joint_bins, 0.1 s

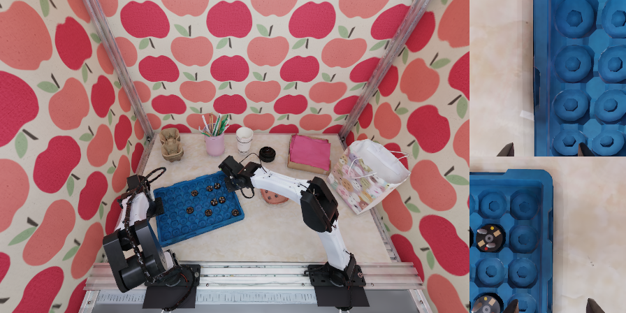R joints 52 125 103 -44 14 29, 356 77 77, 43 16 -89, 34 -94 0, 47. L joints 27 76 43 -43 2 6, 227 415 54, 24 8 -97, 34 -94 0, 46. Camera -128 80 875, 63 0 -78, 0 -100 0

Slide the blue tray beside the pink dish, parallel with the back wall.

128 128 127 129 128 128 125 128 128 128 128 128 128 127
